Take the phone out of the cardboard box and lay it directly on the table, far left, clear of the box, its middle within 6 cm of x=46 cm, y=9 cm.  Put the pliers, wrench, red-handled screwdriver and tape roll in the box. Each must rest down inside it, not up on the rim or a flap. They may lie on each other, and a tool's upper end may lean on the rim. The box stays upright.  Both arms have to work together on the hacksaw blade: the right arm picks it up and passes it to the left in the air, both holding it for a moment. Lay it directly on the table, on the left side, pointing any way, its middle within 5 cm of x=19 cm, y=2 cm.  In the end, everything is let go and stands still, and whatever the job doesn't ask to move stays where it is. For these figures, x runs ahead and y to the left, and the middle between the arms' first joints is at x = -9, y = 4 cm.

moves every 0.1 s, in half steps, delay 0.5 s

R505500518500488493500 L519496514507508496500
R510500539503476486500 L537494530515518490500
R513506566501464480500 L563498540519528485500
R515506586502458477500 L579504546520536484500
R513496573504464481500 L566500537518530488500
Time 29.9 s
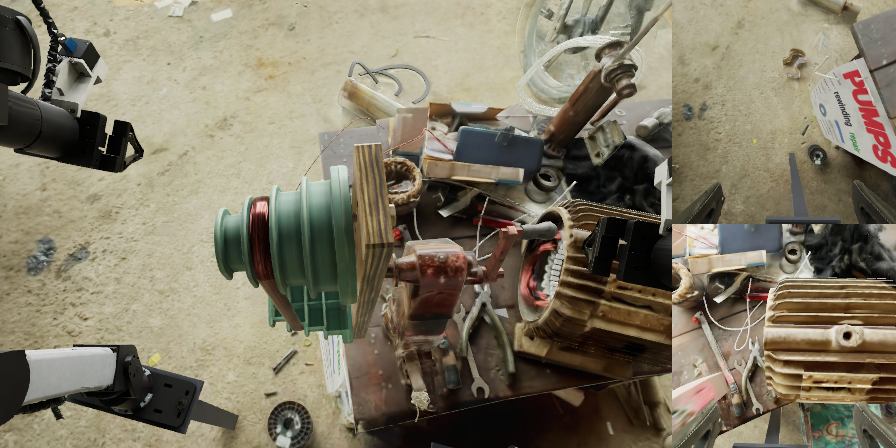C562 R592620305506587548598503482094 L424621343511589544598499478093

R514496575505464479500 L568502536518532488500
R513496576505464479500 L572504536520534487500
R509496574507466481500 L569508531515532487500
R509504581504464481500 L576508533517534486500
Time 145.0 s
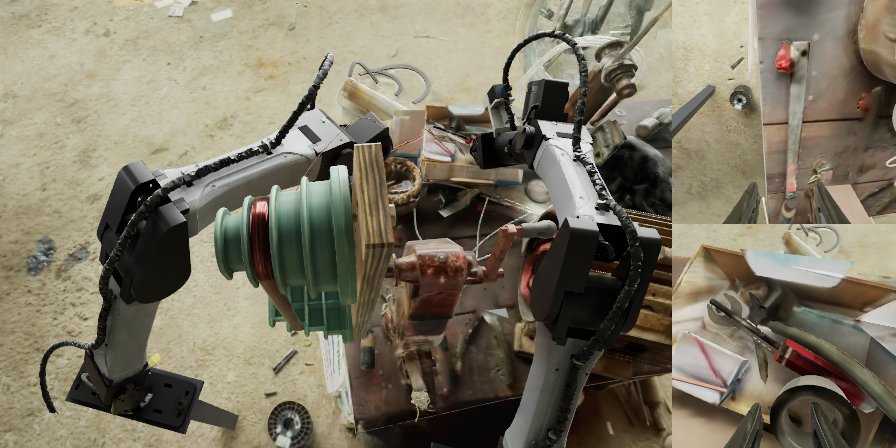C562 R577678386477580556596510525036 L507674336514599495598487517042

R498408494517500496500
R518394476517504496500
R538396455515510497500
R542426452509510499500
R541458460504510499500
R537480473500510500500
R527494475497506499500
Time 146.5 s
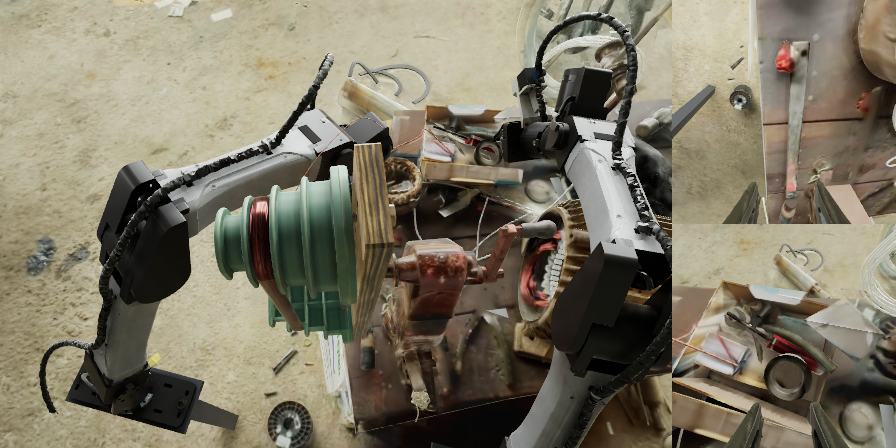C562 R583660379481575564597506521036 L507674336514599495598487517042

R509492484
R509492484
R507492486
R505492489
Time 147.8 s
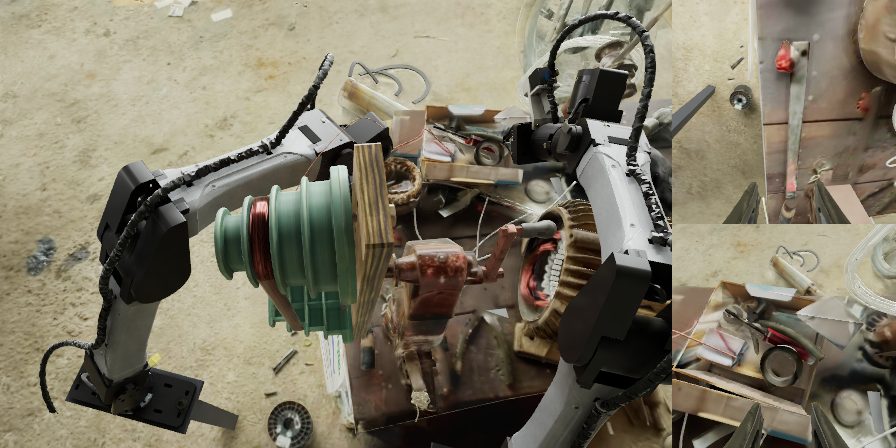C562 R585657377483574565598506520036 L507674336514599495598487517042

hold
hold
hold
hold
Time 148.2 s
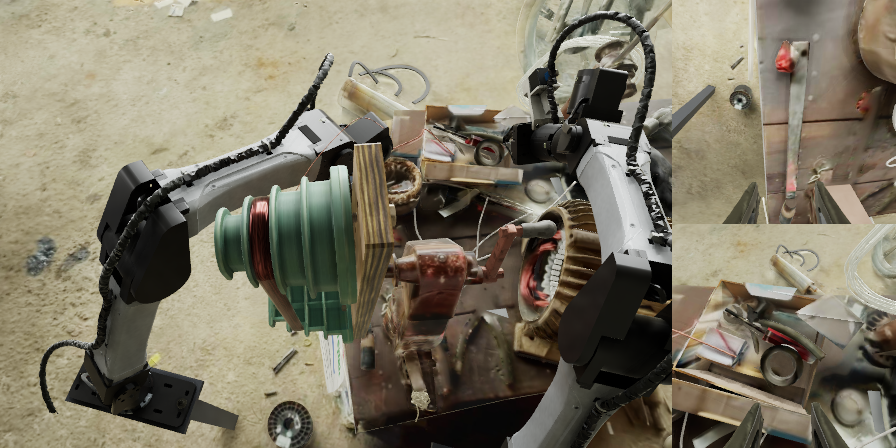C562 R585657377483574565598506520036 L507674336514599495598487517042

hold
hold
hold
hold
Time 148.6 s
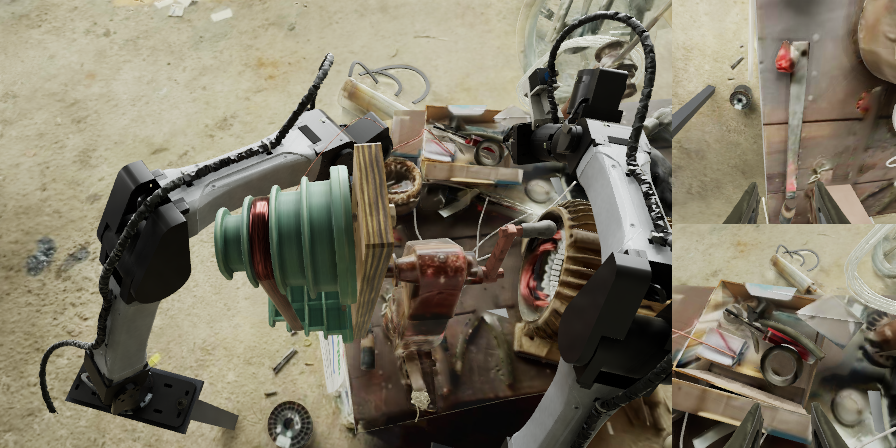C562 R585657377483574565598506520036 L507674336514599495598487517042

hold
hold
hold
hold
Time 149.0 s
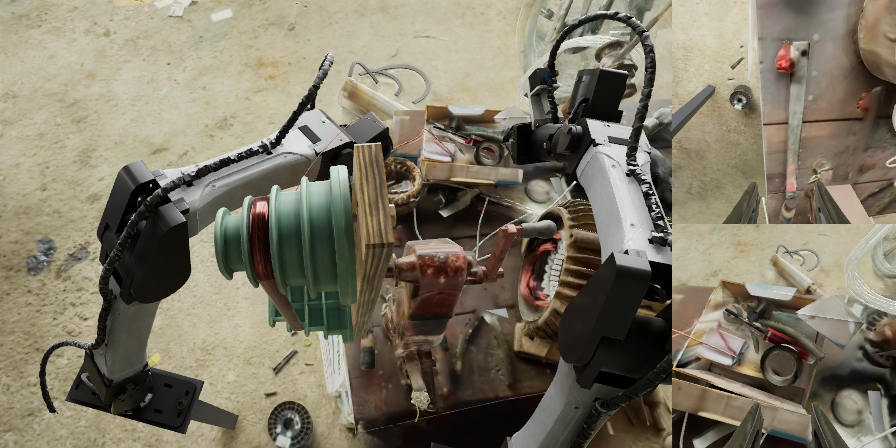C562 R585657377483574565598506520036 L507674336514599495598487517042

done
